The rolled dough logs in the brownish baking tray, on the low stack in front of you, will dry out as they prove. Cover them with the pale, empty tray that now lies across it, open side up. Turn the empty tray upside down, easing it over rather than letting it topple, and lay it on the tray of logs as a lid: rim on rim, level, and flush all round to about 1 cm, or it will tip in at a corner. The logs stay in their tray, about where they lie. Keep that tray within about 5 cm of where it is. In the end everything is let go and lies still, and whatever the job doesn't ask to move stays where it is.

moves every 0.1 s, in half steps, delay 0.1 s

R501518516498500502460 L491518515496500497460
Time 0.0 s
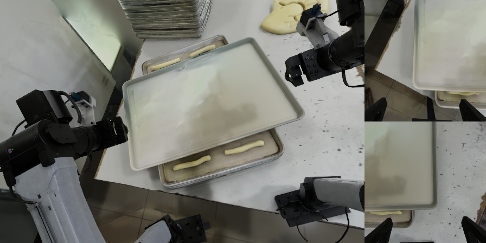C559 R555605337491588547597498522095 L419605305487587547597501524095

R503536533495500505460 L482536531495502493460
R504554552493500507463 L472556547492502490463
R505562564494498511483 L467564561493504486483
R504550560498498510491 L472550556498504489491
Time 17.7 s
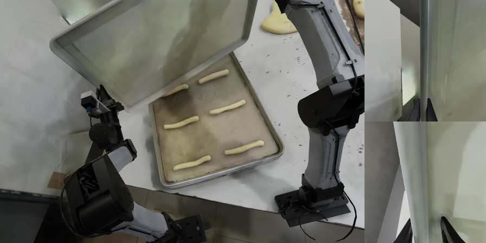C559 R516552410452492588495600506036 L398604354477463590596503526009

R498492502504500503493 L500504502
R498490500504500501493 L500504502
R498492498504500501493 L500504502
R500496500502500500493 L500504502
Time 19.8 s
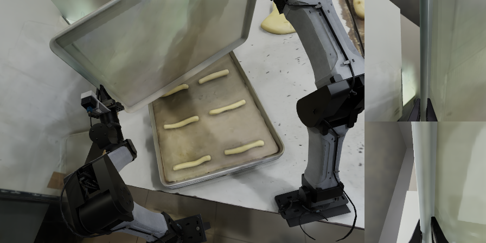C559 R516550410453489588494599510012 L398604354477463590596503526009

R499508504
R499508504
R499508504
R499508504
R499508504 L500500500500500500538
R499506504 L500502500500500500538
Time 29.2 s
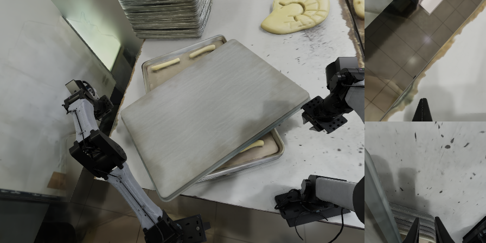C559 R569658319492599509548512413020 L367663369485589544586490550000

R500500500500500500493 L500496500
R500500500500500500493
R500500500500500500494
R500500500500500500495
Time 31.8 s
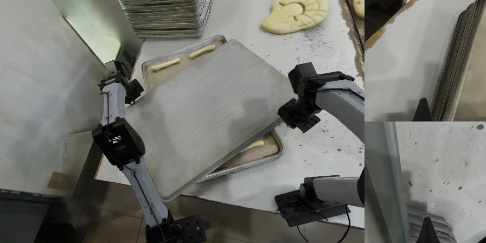C559 R557664324498600507553507416000 L404664385489588547586485549000

R492518509492504498500 L502500478500494500500
R493512533495498497500 L501502464495490497500
R495508556496492497500 L500510451491486494500
R501508576497484495500 L492518439486480489500
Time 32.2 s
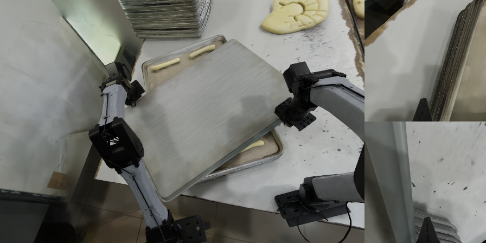C559 R556665328498600504553504415000 L404662382487587548585484551000

R507508587499476496500 L484528429481476484500
R505508585504474499500 L480534435479476484500
R502506590508472502500 L484538425477476483500
R500508590506470501500 L491540421473476480500
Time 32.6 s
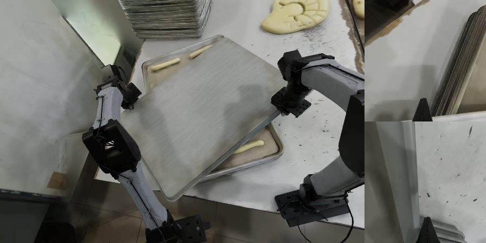C559 R556665338501600501561501421000 L400661376485588546578482560000

R498508589506472501500 L500542420471478480500
R495510585507474504500 L505544424469480480500
R494510572507476504500 L511548425469482482500
R491510564505478503500 L515548425469486482500
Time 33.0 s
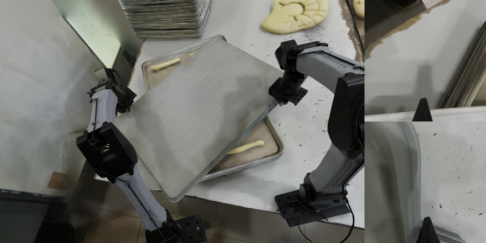C559 R557665349502600502569500428000 L396660371483589542571481568000

R491512557505482503500 L520550429469488482500
R490514549505484505500 L524552431469490482500
R491514543505486505500 L526554434469492482500
R492516541505488505500 L528554434469494480500
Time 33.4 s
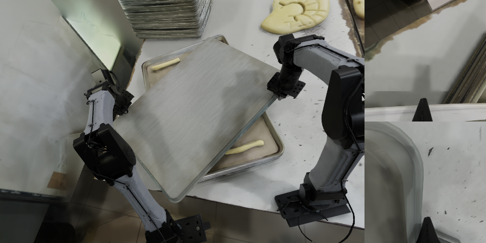C559 R557664354503600502574500432000 L394659368482590540566481572000

R496514532505490505500 L526554442469496482500
R500514522505492505500 L522554449469498482500
R503514517505494505500 L519552455469498482500
R501514516505494507500 L519554457471500482500
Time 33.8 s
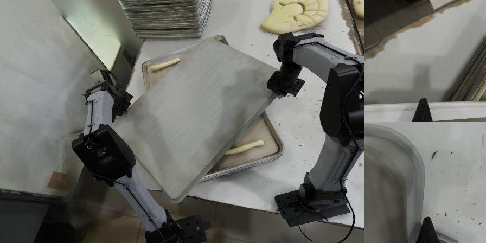C559 R557664355503600502576500434000 L394658366483591538565481574000

R499514516505496507500 L520560463473500484500
R497514514505496505500 L517564469476500485500
R496514511503496505500 L516564471476500485500
R496514511503496505500 L516564471476500485500
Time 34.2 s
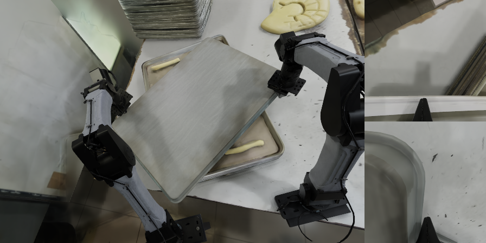C559 R558664356502600503576501435000 L395657365484592537565482574000

R496514511503496505500 L516564471476500485500
R494514511503496505500 L516562471478500487500
R494514509 L519556467478500487500
R492512509 L521552466478500487500
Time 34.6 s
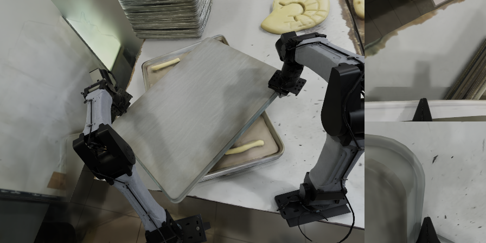C559 R559665357501600504576502435000 L394658366485592537565481574000

R493510507 L521552466478500487500
R493506507 L521552466478500487500
R493506507 L521550466478500489500
R493506505 L520546463480500490500
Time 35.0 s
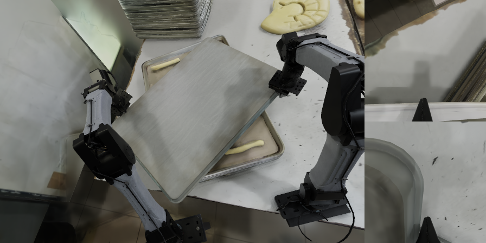C559 R559666357501600504576502435000 L393659366485592536564481575000

R491504504 L521544466480502490500
R491502504 L521544466480502490500
R491502504 L521544466480502490500
R491502504 L521544466480502490500
R491502504 L521544466480502490500
R491502504 L521544466480502490500
R491502504 L521544466480502490500
R491502504 L521544466480502490500
R491502504 L521544466480502490500
R500500500500500500500 L500500500500500500500
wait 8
R497502483500504500500 L485510501496504499500
R494502468500506502500 L473520505492506500500
R480500455500510502500 L466532497486512499500
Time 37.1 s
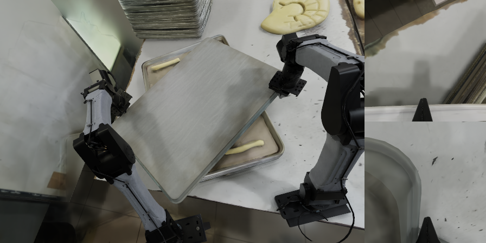C559 R559669355501600503576502435000 L392661367486592535564481575000

R469486451502514502500 L460534484481516502500
R464474448502518500500 L463532472479518502500
R462474443500520500500 L466534469477520504500
R475476460498518498500 L482522470479516502500
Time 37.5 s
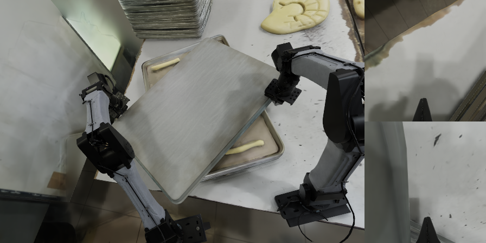C559 R552670350498600505574505433000 L386667366488595529568487572000

R489476475496516497500 L496510471484512501500
R497476505497510495500 L515500458484504497500
R499476526497502495500 L522492449484498497500
R504478552497492493500 L523486446483490493500
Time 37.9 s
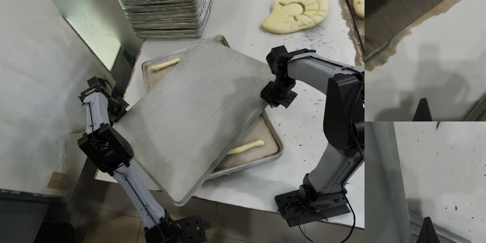C559 R550669350497600504571505430000 L386673360491598519570492571000

R510480571497484493500 L526466444484484491500
R512480582501480494500 L526454450485480491500
R514480580503480495500 L531452455487482491500
R514480560503486495500 L534450464489486492500
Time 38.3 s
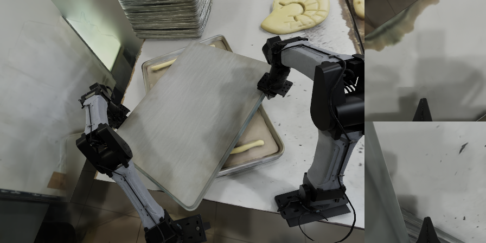C559 R549669363497600504578504438000 L387676351496600507561497579000

R514480542499488494500 L532450474493488495500
R511482525495490493500 L526448483498490498500
R511486515493490493500 L520448492502492500500
R513488509491492492500 L517448495504494501500
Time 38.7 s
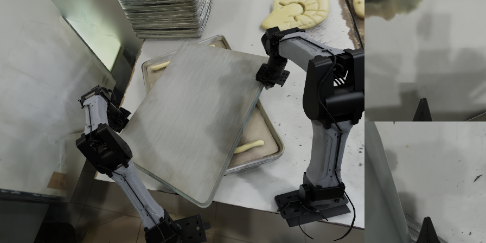C559 R549668373497600507582506444000 L391676345501600498555501583000

R512488502491494494500 L516446499505496503500
R512488502491496494500 L514446501505496503500
R511488496493498495500 L513446505507498504500
R515488487493502495500 L505444513509500506500
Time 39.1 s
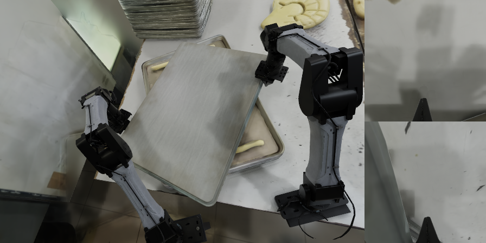C559 R550668376498600507585505448000 L392676343503600494552503585000

R520488480493502495500 L498444520511502506500
R521488476493504495500 L493446523511502506500
R521490476491504494500 L491454527513504509500
R521490476491504494500 L486466528514502511500
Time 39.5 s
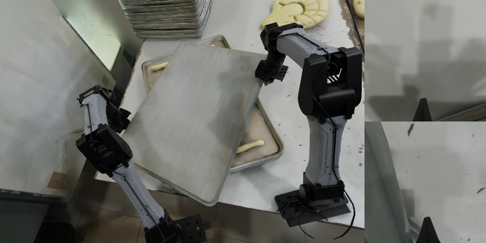C559 R550669377497600507585506448000 L393673342506600493552503585000

R521488476491504494500 L482468527516502511500
R519488475491506494500 L482468527516502513500
R519488475491506494500 L482468527516502513500
R517488475491506494500 L482468527516502513500
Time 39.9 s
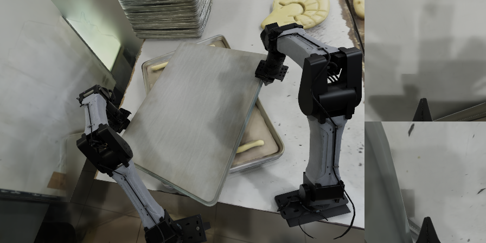C559 R550669377497600507586506449000 L393673342506600492552503585000

R517488475491506494500 L482468527516502511500
R517488475491504494500 L485468525514502511500
R515488478493504495500 L488468520513502509500
R513488484497504495500 L489468516511502508500
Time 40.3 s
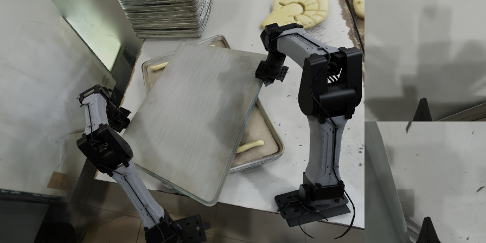C559 R550669375497600504585504448000 L393673344504600495552502585000

R512488492 L489470512509502508500
R509488498 L493476507505502505500
R504490499 L495488503
R502494500
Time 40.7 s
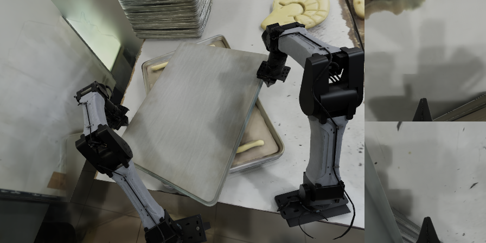C559 R551667374499600504585503447000 L391668346501600500552499585000

L501506494
L504508493
R498504498 L504508493
L503508495
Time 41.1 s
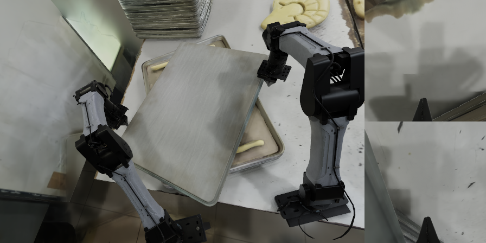C559 R552667374500600504585503447000 L391668346501600500553499585000

L503508496
L503508496
L500508498
L500508500
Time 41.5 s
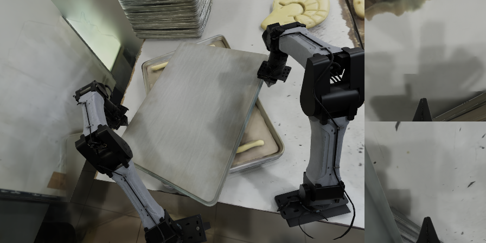C559 R552667373500600504585502447000 L391668346501600499553500585000

L500508500
R491500494500494500500 L497506475496494499500
R482500486500490500500 L494504450495488497500
R473500480500484500500 L490498429495484497500
R469500480500480500500 L480478429500480500500
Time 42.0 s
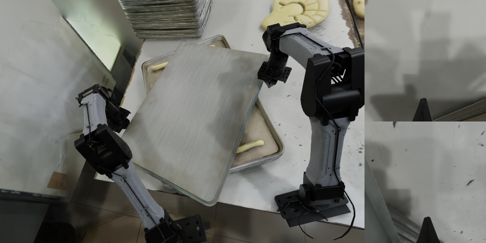C559 R551667371500600503585502448000 L393672339504600493552504585000

R467500491502482500500 L488470449504484503500
R471500502502488500500 L502478472504488503500
R475502524502488500500 L517488485505490503500
R478502538500488500500 L527492485504488501500
